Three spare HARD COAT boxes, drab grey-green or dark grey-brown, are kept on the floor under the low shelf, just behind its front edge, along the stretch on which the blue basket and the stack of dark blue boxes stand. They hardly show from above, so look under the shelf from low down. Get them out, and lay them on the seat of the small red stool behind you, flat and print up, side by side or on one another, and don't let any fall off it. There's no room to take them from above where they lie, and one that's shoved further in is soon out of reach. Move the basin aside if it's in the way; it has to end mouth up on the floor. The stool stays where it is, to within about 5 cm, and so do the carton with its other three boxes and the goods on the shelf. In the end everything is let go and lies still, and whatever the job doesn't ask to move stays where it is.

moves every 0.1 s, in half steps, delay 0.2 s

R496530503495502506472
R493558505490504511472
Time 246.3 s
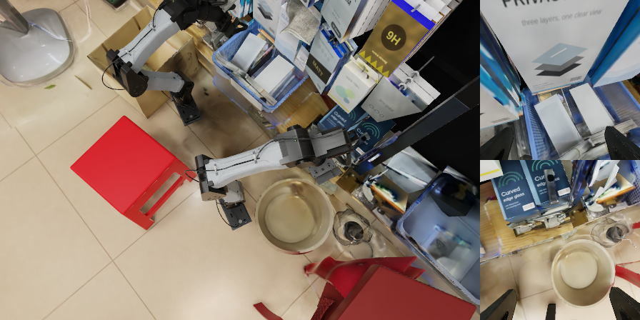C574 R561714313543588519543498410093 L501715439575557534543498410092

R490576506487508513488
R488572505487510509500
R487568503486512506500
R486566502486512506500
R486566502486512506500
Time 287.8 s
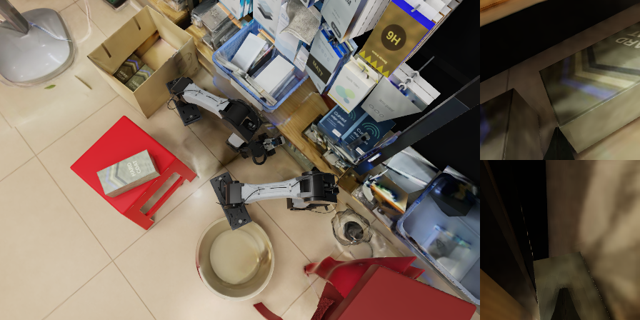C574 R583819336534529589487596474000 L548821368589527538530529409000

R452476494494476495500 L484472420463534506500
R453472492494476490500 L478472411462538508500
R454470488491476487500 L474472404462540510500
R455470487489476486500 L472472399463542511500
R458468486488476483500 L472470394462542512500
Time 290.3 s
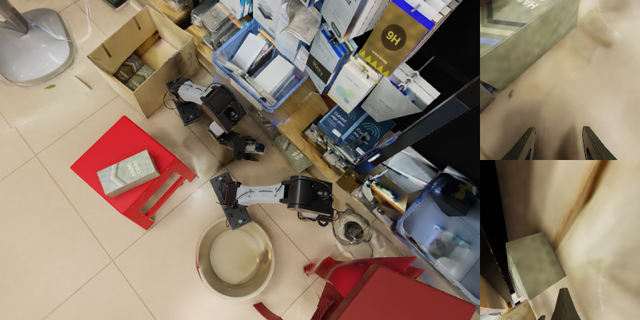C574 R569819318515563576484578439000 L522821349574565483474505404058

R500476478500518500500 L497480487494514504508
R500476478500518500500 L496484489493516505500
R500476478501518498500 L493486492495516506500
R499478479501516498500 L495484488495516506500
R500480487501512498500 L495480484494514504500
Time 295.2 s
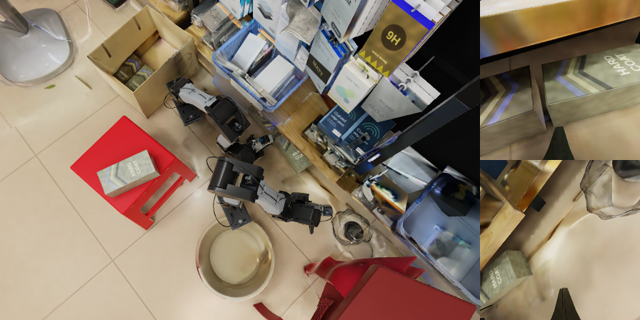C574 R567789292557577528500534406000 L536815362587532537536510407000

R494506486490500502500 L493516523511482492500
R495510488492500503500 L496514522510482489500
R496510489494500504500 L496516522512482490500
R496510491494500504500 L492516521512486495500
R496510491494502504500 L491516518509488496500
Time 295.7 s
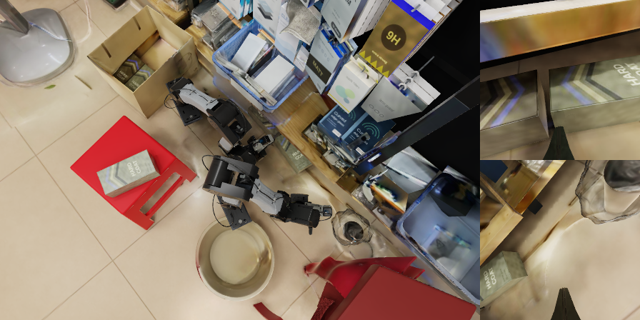C574 R566788290559577525501529404000 L537815363586526545544509411000

R497510492494502504500 L489516517510492498500
R497508492 L487518516509492500500
R496508494 L487518516508494502500
R496508494 L488518514508494502500
R496508494 L488518514508494502500
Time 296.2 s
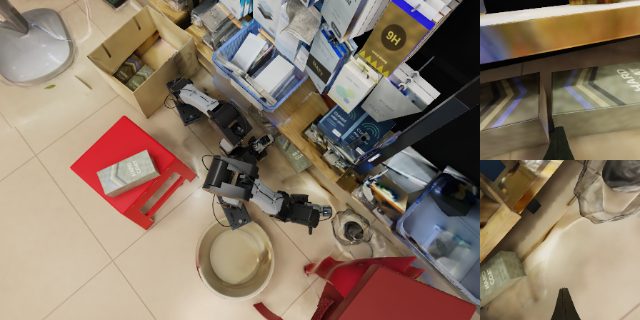C574 R566788289558578524501529404000 L537814364585523547547508412000

R496508496 L488518514508494502500
R496508494 L488518514508494502500
R496510494 L488518514508494502500
R496510496 L488518514508494502500
R496510496 L489516513506494501500
R496510496 L494510508504496500500
R496510496 L496504503
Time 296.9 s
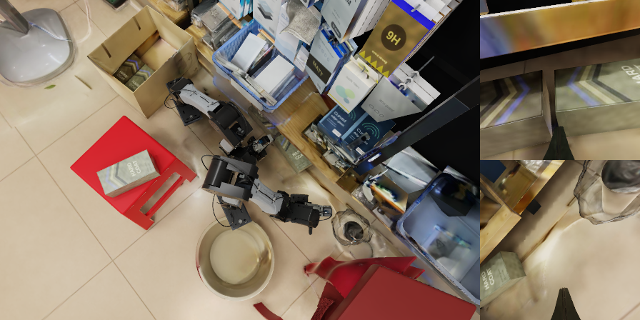C574 R566787289559577524501528404000 L537815364584523549548510413000

R496510496
R497510496
R496508498 L498504499
R496508498 L498504499
R497508501
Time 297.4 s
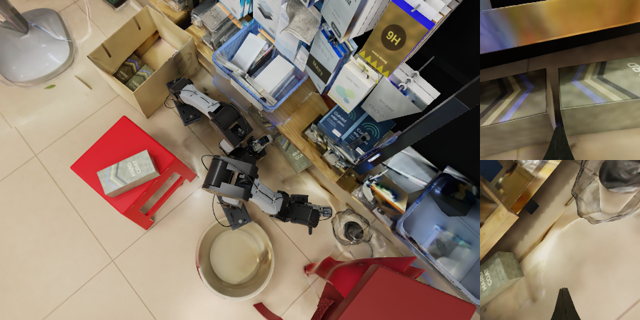C574 R566788289559578522500527404000 L536816366583522551549512414000

R497506501
R497506501
R497506501
R497506501
R497506501
R497506501
R497506501
R499506502
R499504502
hold
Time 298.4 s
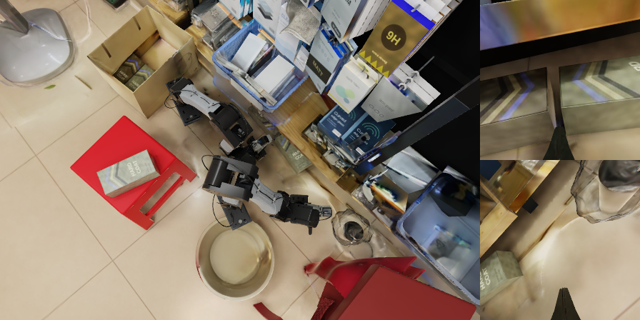C574 R566788289558578522500526404000 L536817366583522551549512414000

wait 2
L508500506
L517498511503500499500
L520500514
L521504520510502507500
L519504516512504508500
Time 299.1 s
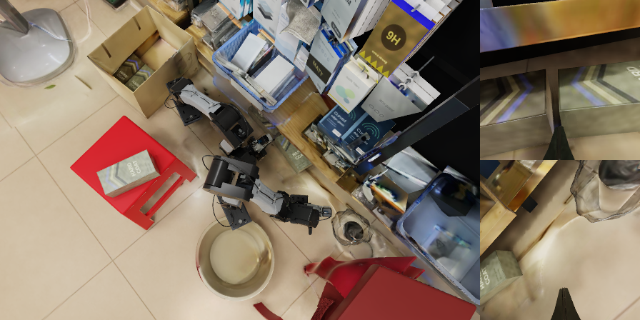C574 R566788288558579522500526404000 L537816365584521550550509414000

L519506512509508509500
L515506505509510509500
L513508504509510509500
L514508494511512510500
L519508485510514512500
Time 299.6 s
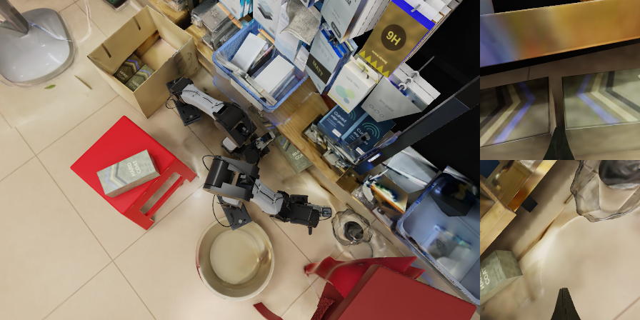C574 R566789288558579522500526404000 L540816369584518551550511414000

L523506476511516510500
L526504471509518509500
L527504473507518508500
L526502475504520509500
L530502486504522509500
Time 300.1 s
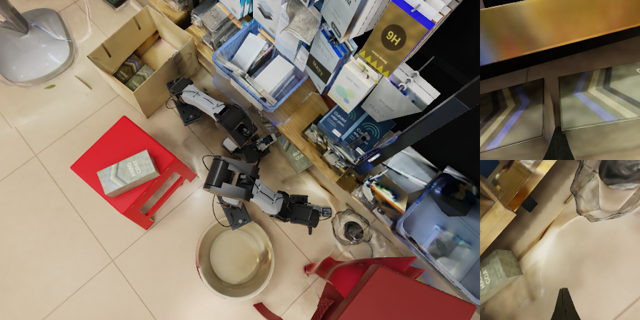C574 R566789288558579522500526404000 L541816368584518551548517414000

L533502496505524512500
L532502503507522513500
L528504503511522514500
L520504496509522513500
L516504490510522512500
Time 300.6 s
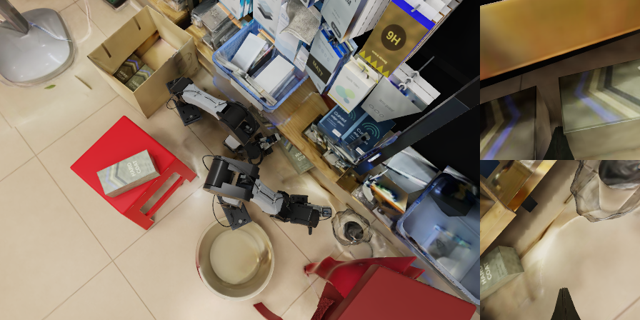C574 R566789288558579522500526404000 L545816369587519546543520412000

L519504476505526512500
L522504466503530513500
L524502452500536513500
L525500437497542514500
L525496419496550516500
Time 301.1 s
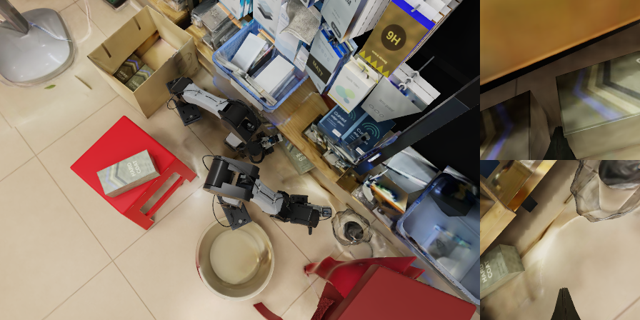C574 R566789288558579522500526404000 L547817369588521542536526410000

L523490404495556515500
L527482393487558512500
L526478386485556508500
L527474384481552506500
L527470379479552505500
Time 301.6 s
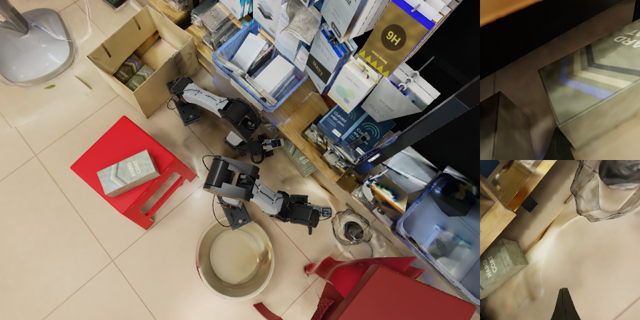C574 R566789288558579522500526404000 L548821363592530526517529406000

L531466370476552504500
L534462365474552503500
L536460366472550502500
L535456372472548502500
L529454394476540499500
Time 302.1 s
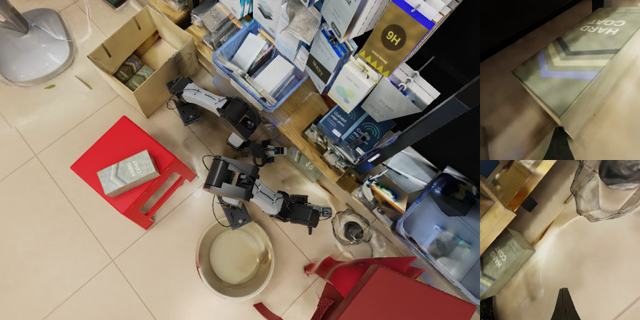C574 R566789288558579522500526404000 L551823353592538509500525403000

L528450400477538497500
L527450406479534498500
L530448410479532498500
L526446421480528495500
L525444428480526495500
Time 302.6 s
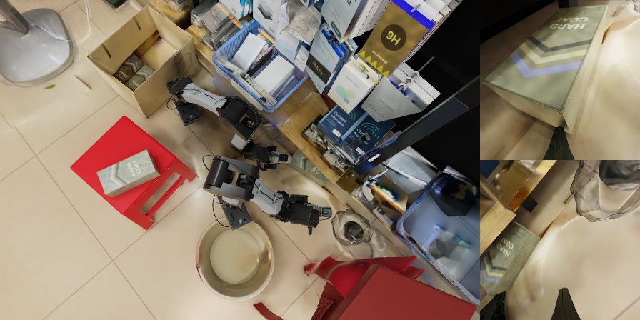C574 R566789288558579522500526404000 L554825342590543492483517403000

L525446432482522496500
L526446435482522496500
L528444436483522494500
L525444441483520494500
L525444445485518495500
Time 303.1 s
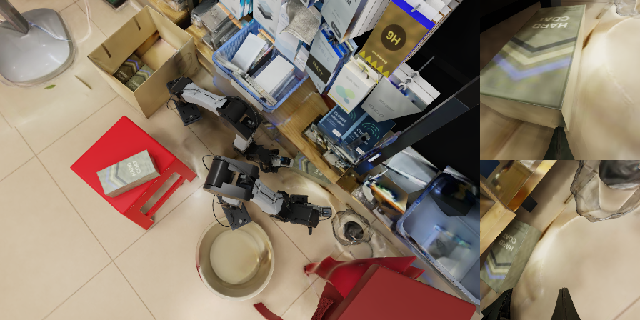C574 R566789288558579522500526404000 L555825337588545484476513404000

L526444448485518495500
L525444450486516493500
L524444452486516493500
L522444457488512492500
L522444462488512492500
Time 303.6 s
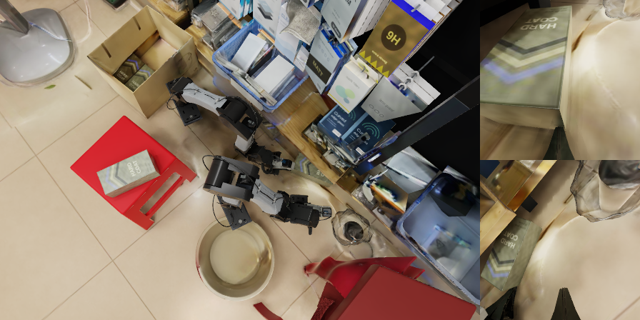C574 R566789288558579522500526404000 L556825333586546479471510405000

L521444463488510492500
L521444463488510492500
L521446463488510492500
L520444465488510492500
L522444466488510492500
L522444466488510492500
L521444463488510492500
L521446463488510492500
L521444463488510492500
L500500500500500500500
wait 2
L500498496
L497490505494498495500
L493482514490494488500
L487472527486490484540
L481472538484488483540
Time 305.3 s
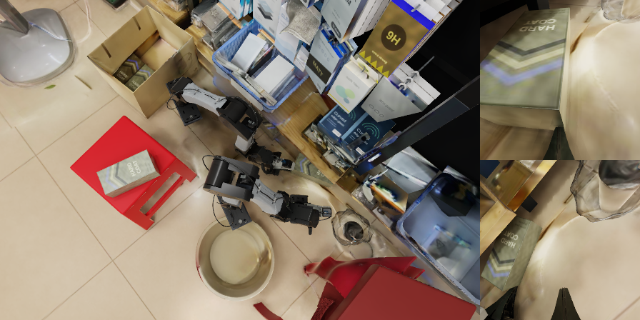C574 R566789288558579522500526404000 L557824333587544478471509405000

L476482539487488487540
L474492538489490490540
L480500526496494496540
L487506516499496502524
L491506509501500503509
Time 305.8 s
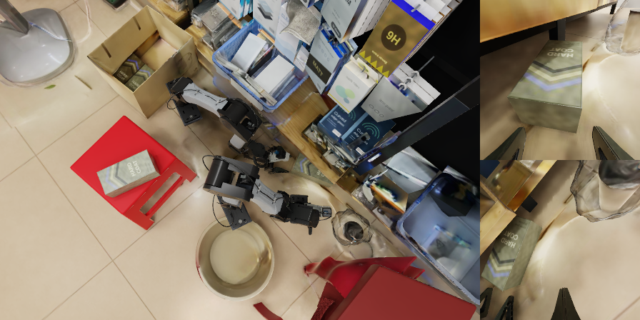C574 R566789288558579522500526404000 L554817338594528480479501402075

L493504505
L493504505
L494504504
L494504504
L494504504
L494504504
L494504504
L495504502
L497502501
